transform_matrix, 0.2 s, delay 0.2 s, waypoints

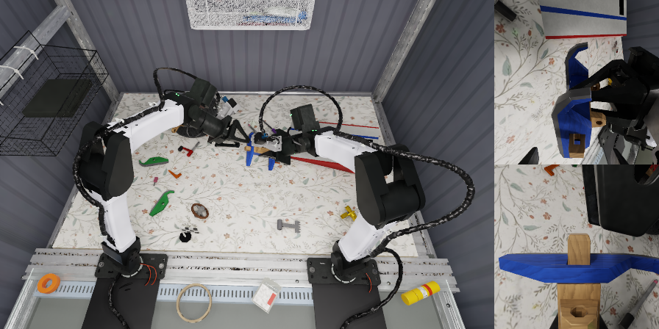R 338 -73 118, 24 74 -62, 94 -2 33, 22. L 341 -6 164, -5 -79 -61, -30 -57 77, 55. Camera -189 -47 818, 56 3 -83, 3 -100 -1
right matrix: -0.233 0.944 0.236 0.338 0.667 -0.021 0.744 -0.073 0.707 0.331 -0.625 0.118; gripper: 0.022
left matrix: 0.953 -0.298 -0.050 0.341 -0.220 -0.570 -0.792 -0.006 0.208 0.766 -0.609 0.164; gripper: 0.055

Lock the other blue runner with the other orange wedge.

right matrix: -0.232 0.945 0.229 0.338 0.668 -0.016 0.744 -0.074 0.707 0.326 -0.628 0.117; gripper: 0.000
left matrix: 0.886 -0.453 0.099 0.357 -0.292 -0.710 -0.641 0.046 0.361 0.539 -0.761 0.190
